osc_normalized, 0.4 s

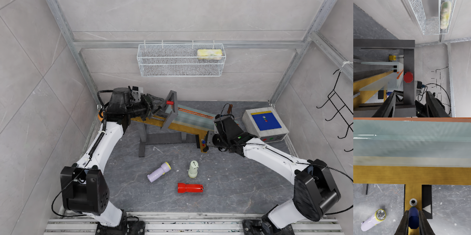R 359 -78 155, 55 37 -75, 5 -91 -41, 15. L 433 140 322, 55 -78 -31, 2 -36 93, 44. Camera -114 72 896, 63 0 -77, -1 -100 0

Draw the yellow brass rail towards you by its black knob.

[-0.002, 0.007, -0.024, 0.000, 0.000, 0.000, 1.00, -0.005, 0.001, 0.010, 0.000, -0.005, 0.001, 0.05]
